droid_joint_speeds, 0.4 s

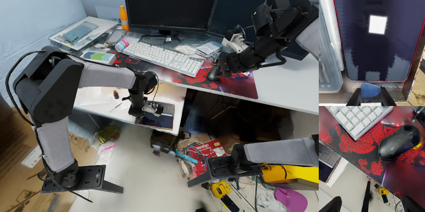R joints 1 74 83 -73 -6 -13, 286 -280 262, 42 14 -90, 28 -96 -1, 86. L joints -43 114 75 -50 -1 60, 264 71 22, 2 1 -100, -97 24 -2, 27. Camera -89 14 578, 59 -7 -81, -7 -100 3

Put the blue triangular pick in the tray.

[0.00, 0.00, 0.00, 0.00, 0.00, 0.00, 0.06, 0.00, 0.00, 0.01, -0.01, 0.00, 0.00, 1.00]
